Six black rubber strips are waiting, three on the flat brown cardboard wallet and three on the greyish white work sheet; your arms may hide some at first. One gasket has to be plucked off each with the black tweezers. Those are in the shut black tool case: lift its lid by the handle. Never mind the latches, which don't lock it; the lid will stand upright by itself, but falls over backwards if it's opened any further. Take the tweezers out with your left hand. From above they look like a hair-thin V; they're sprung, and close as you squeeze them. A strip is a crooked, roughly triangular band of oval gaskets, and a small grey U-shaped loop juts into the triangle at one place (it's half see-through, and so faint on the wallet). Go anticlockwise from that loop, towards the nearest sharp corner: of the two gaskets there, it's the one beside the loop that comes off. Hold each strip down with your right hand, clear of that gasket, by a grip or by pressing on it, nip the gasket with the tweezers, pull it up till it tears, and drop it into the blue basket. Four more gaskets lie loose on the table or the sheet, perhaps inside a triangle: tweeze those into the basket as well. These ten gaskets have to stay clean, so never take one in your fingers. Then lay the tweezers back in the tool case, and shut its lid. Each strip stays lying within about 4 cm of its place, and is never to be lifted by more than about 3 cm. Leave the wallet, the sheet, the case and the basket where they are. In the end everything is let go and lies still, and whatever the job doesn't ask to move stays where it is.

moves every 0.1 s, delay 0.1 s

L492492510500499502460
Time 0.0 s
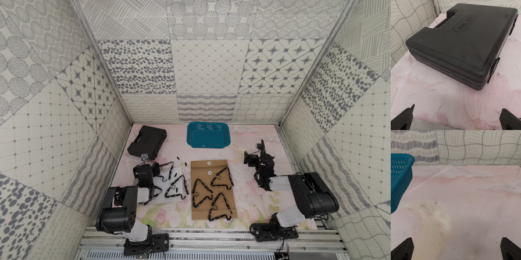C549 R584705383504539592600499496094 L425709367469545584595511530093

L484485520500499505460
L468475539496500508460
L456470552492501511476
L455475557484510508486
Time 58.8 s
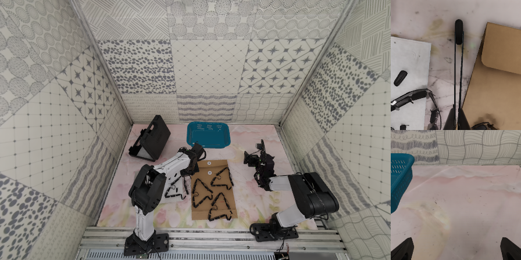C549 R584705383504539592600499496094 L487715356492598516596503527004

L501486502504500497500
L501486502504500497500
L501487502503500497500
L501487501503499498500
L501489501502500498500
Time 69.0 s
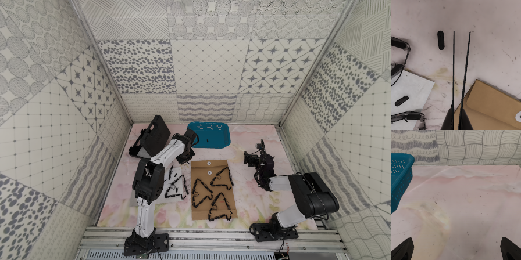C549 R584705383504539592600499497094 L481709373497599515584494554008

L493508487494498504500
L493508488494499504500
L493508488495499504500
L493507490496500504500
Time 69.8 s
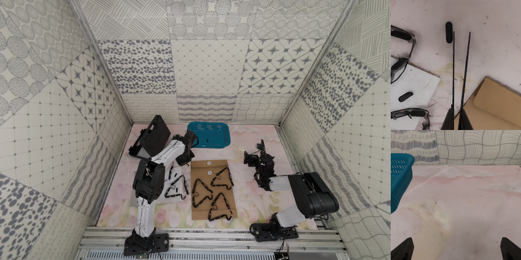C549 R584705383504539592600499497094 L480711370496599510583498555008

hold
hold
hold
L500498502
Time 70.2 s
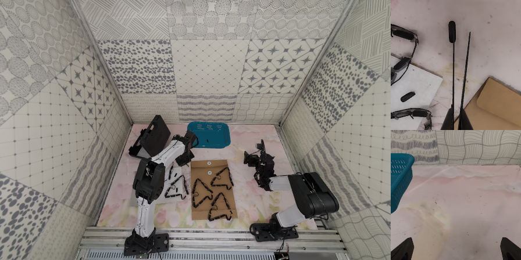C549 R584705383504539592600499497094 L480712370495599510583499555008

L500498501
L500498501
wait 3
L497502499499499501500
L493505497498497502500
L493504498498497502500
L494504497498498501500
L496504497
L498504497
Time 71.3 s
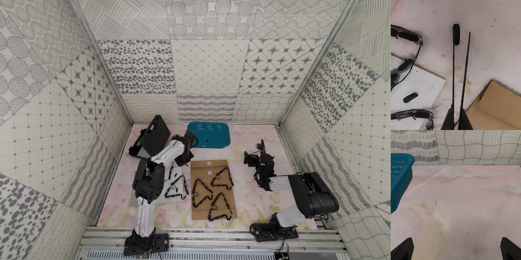C549 R584705383504539592600499497094 L478712370493599509582500557008

L498503498
L499502499
L499502499
L499502499
L499502498
L500502499
L500502499
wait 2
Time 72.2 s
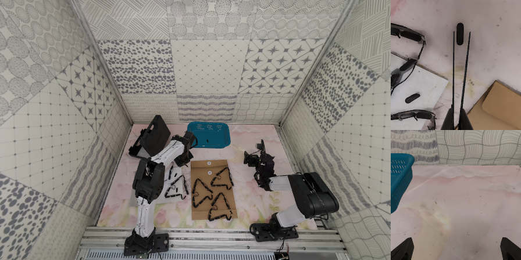C549 R584705383504539592600499497094 L478713370493599508582501557008

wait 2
L500505499498501501500
L500509498497502501500
L500508499497502501500
L501504500
hold
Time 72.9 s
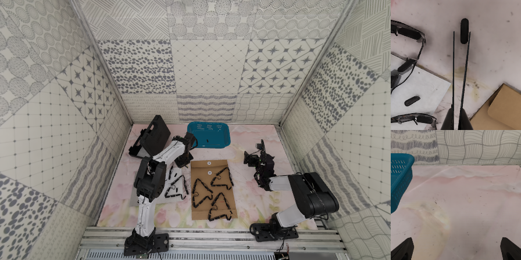C549 R584705383504539592600499497094 L477716369491600505582504557008

L502497502
L501497502
L501497502
L501497502
L501497502
L502497502
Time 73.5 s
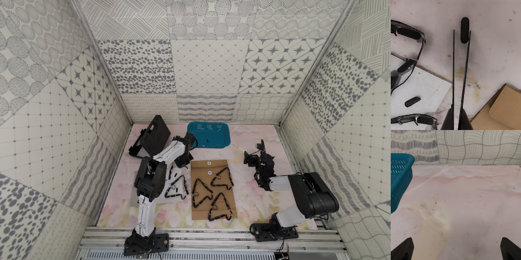C549 R584705383504539592600499497094 L477716369491600505583505556008

L502497502
L502497502
L501498501
hold
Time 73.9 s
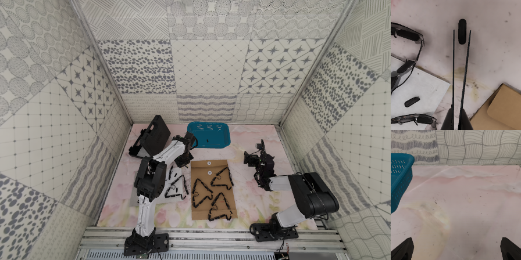C549 R584705383504539592600499497094 L478715369492599506583504556008

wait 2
L500502499
L500505499499500501500
L500504499
L500504499
L500504499
L500504499
L500504499
L500504499
L500503499
L500502500
hold
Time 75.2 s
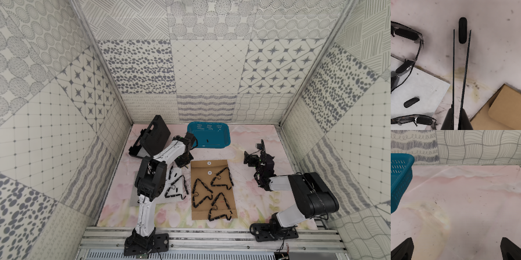C549 R584705383504539592600499497094 L478716369491600504583505556008

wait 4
L499501500
L499503500
L499503499500499501495
L499503499500499501495
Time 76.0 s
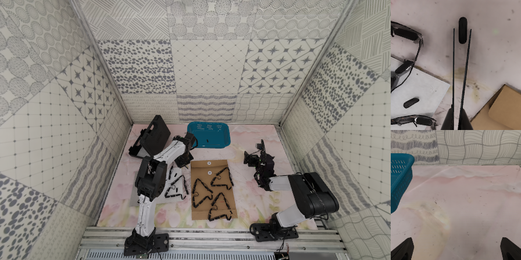C549 R584705383504539592600499497094 L478716369491600504583505556005

L499503499
L498503500
L499493502502499499500
L500483503505499498507
L501480503506500498500
L501478503506500497500
L501478504506500497500
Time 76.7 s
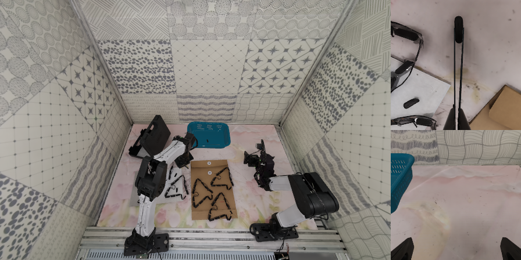C549 R584705383504539592600499497094 L478716369491600505583505556004

L501480503506500498500
L501482502505500498500
L501483502505500498500
L500483503505499498500
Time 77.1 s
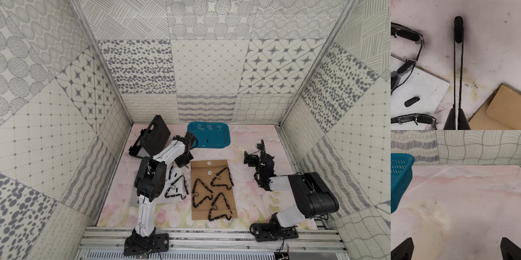C549 R584705383504539592600499497094 L478715369492599505583504556004

L500483503505500498500
L500486502504500498500
L500492501
hold
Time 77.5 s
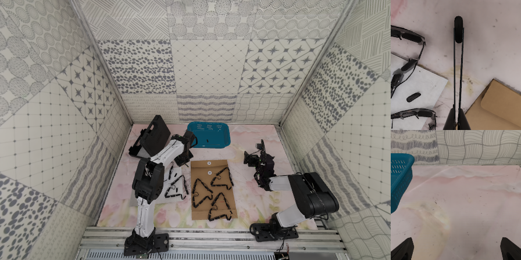C549 R584705383504539592600499497094 L478710370494599510583499556004

L500504499
L500504499
L500504499
L500503499
L500503499
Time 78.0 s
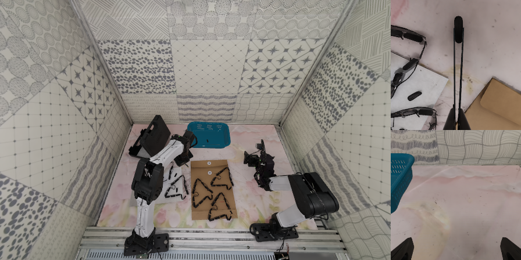C549 R584705383504539592600499497094 L478710370493599510583500556004

L500502500
L500502500
L500502500
L501502500
L500491508505499501500
L499479517511497501500
L498475534519494503500
L498472549526491504500
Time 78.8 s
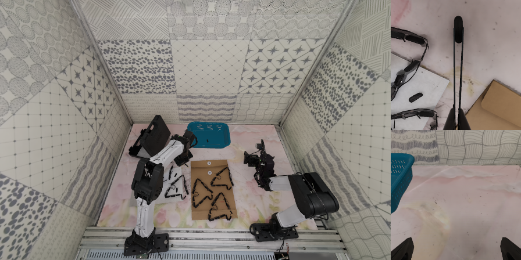C549 R584705383504539592600499497094 L477710371491599513582500557004

L500467562533488503500
L502466568536485501500
L507468568536485495500
L510470568536485490500
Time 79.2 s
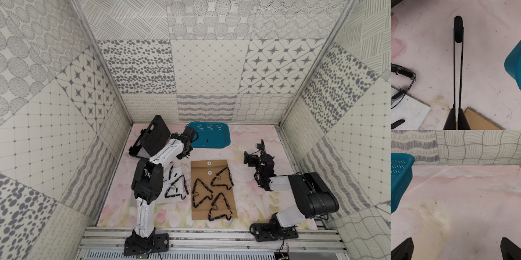C549 R584705383504539592600499497094 L476702387486591540575483564004

L515476564534487483500
L518482560532490478500
L522489551528495473500
L524493545525499469500
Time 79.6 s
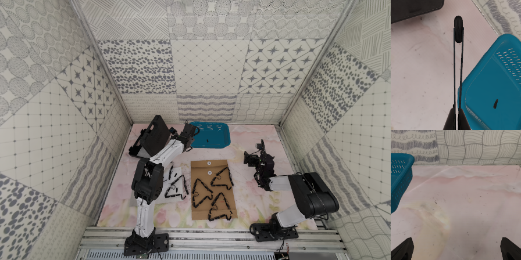C549 R584705383504539592600499497094 L481697401495577564564453561004

L528492538523506466500
L533490532522511464500
L536487522521516464500
L538483515521519464500
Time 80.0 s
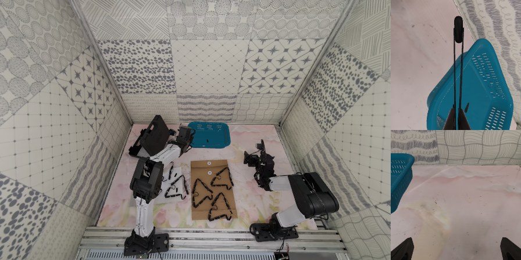C549 R584705383504539592600499497094 L485700407519564574548428550004

L538481504521523465500
L537478497521525466500
L535477486521528468500
L534475479522530469500
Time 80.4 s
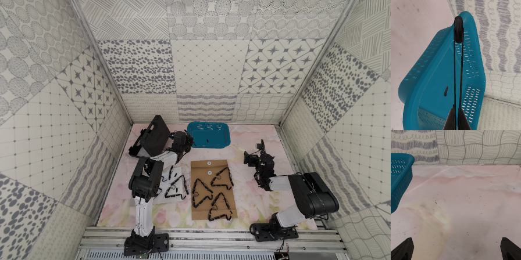C549 R584705383504539592600499497094 L492703405549545575531411533004

L530476472521529472500
L527477468521528475500
L521480472518523480500
L517482477516518484500
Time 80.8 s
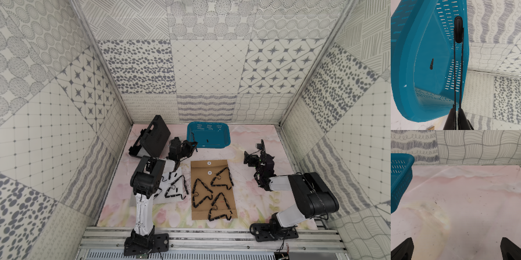C549 R584705383504539592600499497094 L499704397573523564515403519004

L511481486513512489500
L507481492511508492500
L504483495509506495500
L503487497507505496500
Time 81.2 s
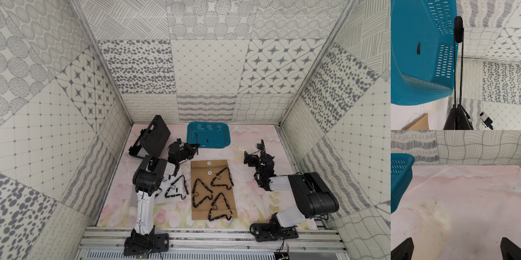C549 R584705383504539592600499497094 L501702395579513560508401512004

L502491497505504497500
L501493498505503498500
L501494498504502498500
L500496499503502499500
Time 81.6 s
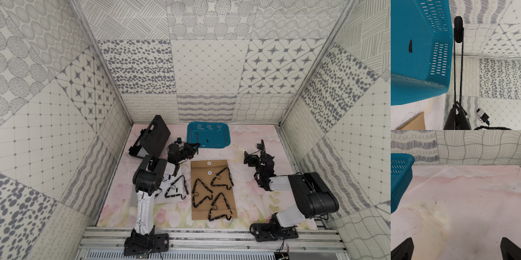C549 R584705383504539592600499497094 L501700394580510558506401508004

L500498499
hold
hold
hold
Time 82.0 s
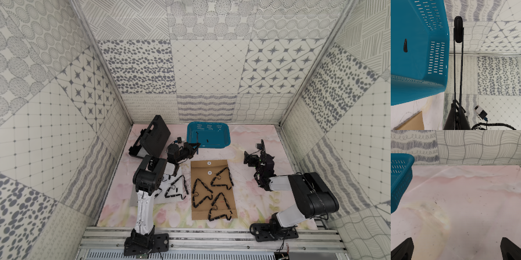C549 R584705383504539592600499497094 L501700394581508557506400506004

hold
hold
L500501500500499500514
L500501500500499500505
hold
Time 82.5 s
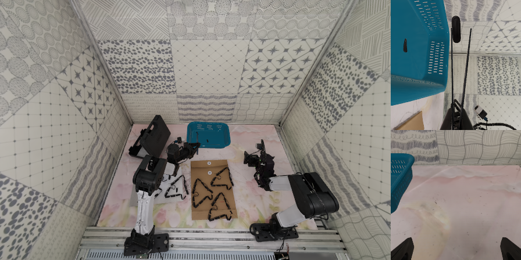C549 R584705383504539592600499497094 L501700394581508557506400507013

hold
hold
hold
hold
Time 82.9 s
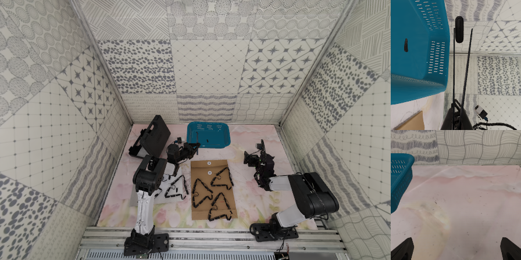C549 R584705383504539592600499497094 L501700394581508558506400506008

hold
hold
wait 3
L500492500501500505500
L500484500503500509500
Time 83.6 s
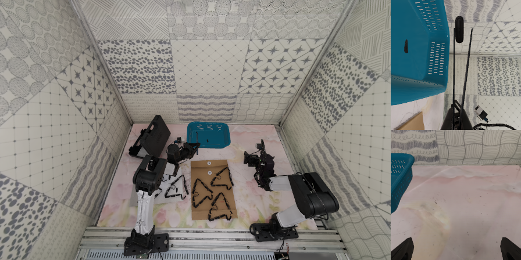C549 R584705383504539592600499497094 L501700394581509558506400507008

L500483501503500519500
L500477501504500526500
L500475502505501532500
L501480501504501536500
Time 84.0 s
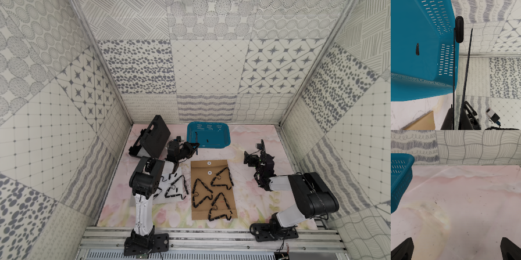C549 R584705383504539592600499497094 L501697395577524559526403506008

L500491497501501539500
L497499494499501541500
L495504493497501542500
L492505493497501543500
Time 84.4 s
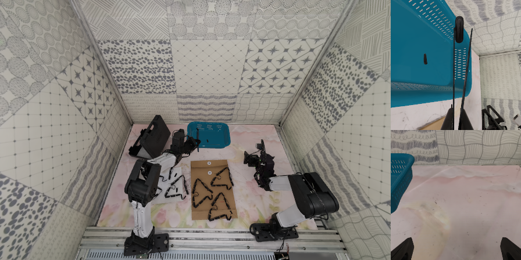C549 R584705383504539592600499497094 L503695396564549559558419504008

L489501490497501543500
L486500488497502543500
L482500484496503543500
L478501481495504543500
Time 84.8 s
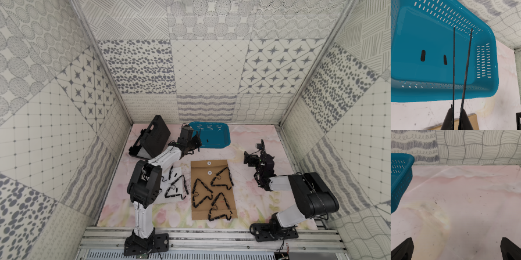C549 R584705383504539592600499497094 L503693395543569559584446502008

L473503477493505543500
L470504475492506544500
L466503472490508544500
L464500471490509543500
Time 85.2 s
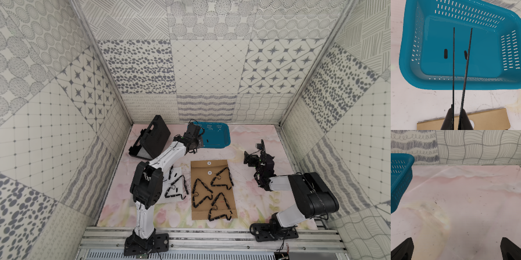C549 R584705383504539592600499497094 L499691391517581556598480499008

L461496469489510543500
L459494468488511542500
L456492467486512542500
L454492465484512541500
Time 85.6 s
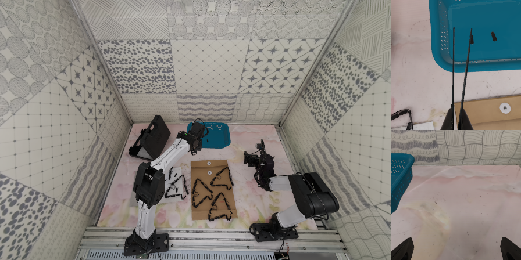C549 R584705383504539592600499497094 L492689385492587549598516489008

L448488462483513539500
L443484458482513536500
L443495449481512521500
L443503440481510506500
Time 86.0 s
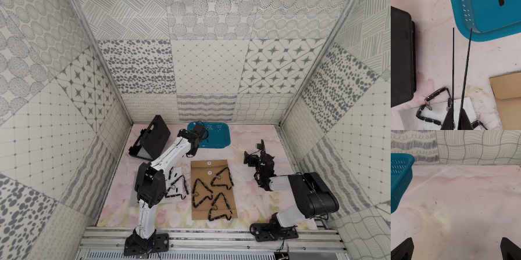C549 R584705383504539592600499497094 L481690377470587539587542473008

L453506432486508489500
L471503435493506475500
L486512440495505471500
L493523444493505472500
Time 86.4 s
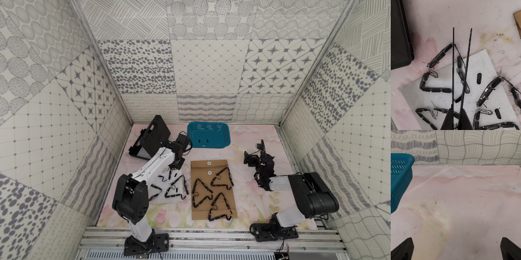C549 R584705383504539592600499497094 L464696355482595526590527465008

L496531457490504479500
L497534465487503485500
L502525478489503490500
L502520483490502494500
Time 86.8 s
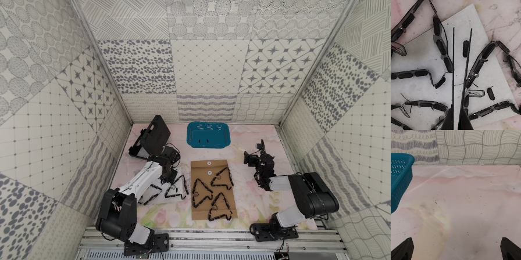C549 R584705383504539592600499497094 L460708343497599515593509463008

L503511488492502496500
L501506489494502498500
L500500490495501498500
L500499490496501498500
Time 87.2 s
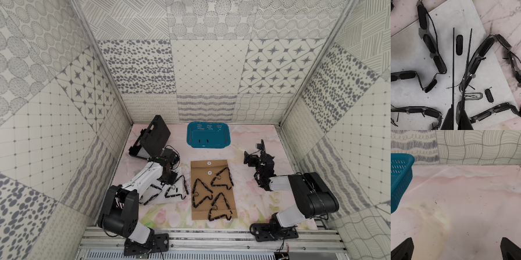C549 R584705383504539592600499497094 L461712343499599512592505462008

L499498490496501499500
L499498490496501499500
L499498490496501499500
L499498492497500500500
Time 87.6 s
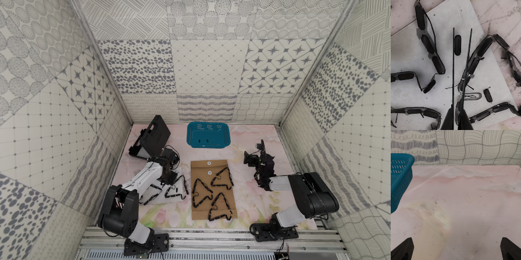C549 R584705383504539592600499497094 L461712342500599510592504461008

L499498494
L499498497
L500497499
L500497500
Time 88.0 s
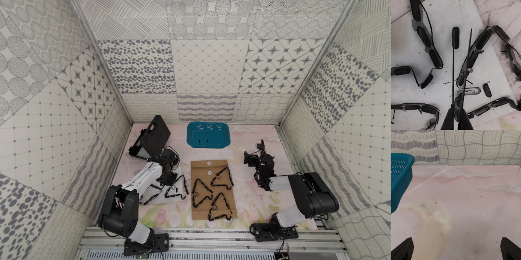C549 R584705383504539592600499497094 L461712341500600508592503461008

L501498501
L501498501
L501500501
hold
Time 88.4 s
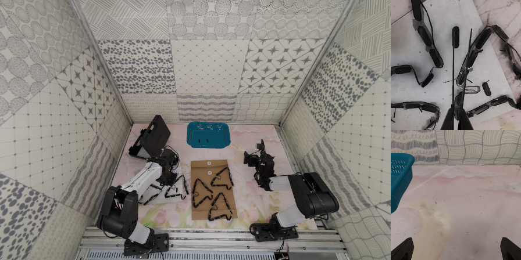C549 R584705383504539592600499497094 L460711340500600508592503461008

hold
L496503498498498501500
L491505495497497502500
L492505495497497502500
L494505497497498501500
L496503499
L497502500
L497502500
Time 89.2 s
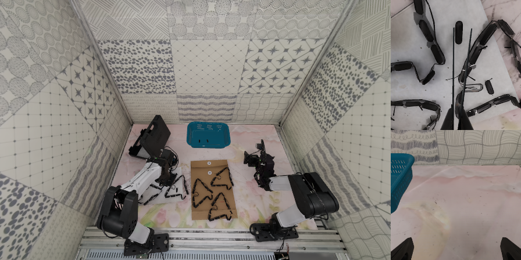C549 R584705383504539592600499497094 L459712340499600507593503462008

L498502500
L498502500
L499502500
L499502500
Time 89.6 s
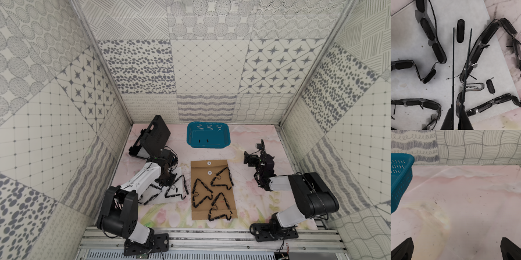C549 R584705383504539592600499497094 L459712339499600506593503463008

L500502500
hold
hold
hold
hold
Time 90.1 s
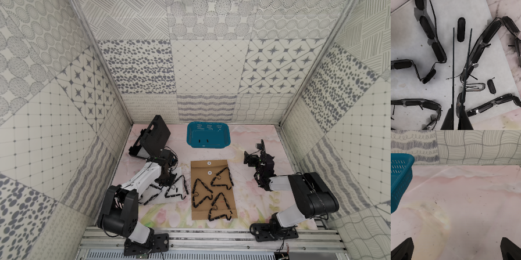C549 R584705383504539592600499497094 L459713339499600505593503463008

hold
L500504500499498501500
L500508499497497501500
L500507499498497501500
L500503500
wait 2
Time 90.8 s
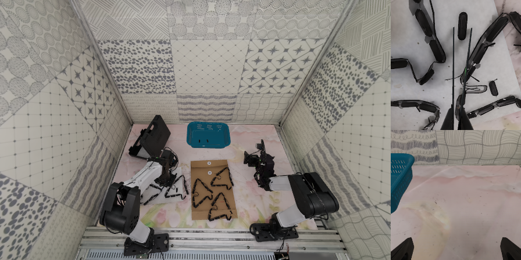C549 R584705383504539592600499497094 L458715339498600502594503465008

hold
L501500501500500500500
L501501500
L501501500500500500495
L500502501500500500495
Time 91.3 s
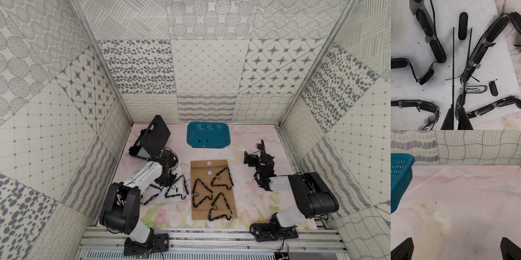C549 R584705383504539592600499497094 L458715339498600502594503465005

L500502500
hold
L501494502503500500500
L501486503506500499507
L501483504507500498500
L500481505508500498500
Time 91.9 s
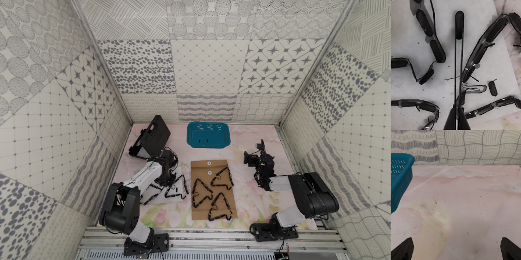C549 R584705383504539592600499497094 L459713339499600505594503465004

L500486503506500499500
L500492502504500499500
L500494501
L500495500
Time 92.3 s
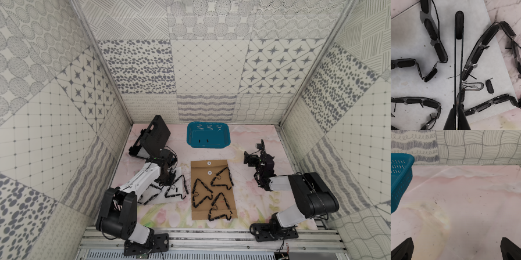C549 R584705383504539592600499497094 L459711340500600508594503466004

L500495500
L500495500
L500496500
hold
hold
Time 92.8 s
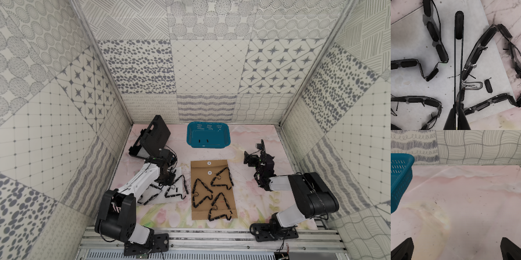C549 R584705383504539592600499497094 L459710340500599510594503466004

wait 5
L505493509505499497500
L510486517510497493500
L521486532515494486500
L531488545518492480500
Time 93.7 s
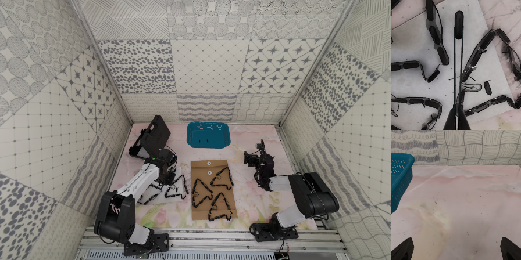C549 R584705383504539592600499497094 L460708343503599516595502468004

L541491553519491474500
L546493557518491471500
L549491556517491467500
L550487555516492465500
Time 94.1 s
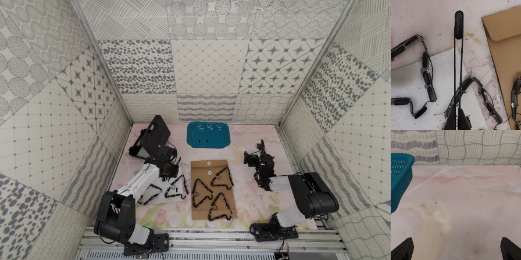C549 R584705383504539592600499497094 L470705356523591534596484477004

L550480550515492462500
L549475547514493461500
L546475540510493460500
L544476536507493459500
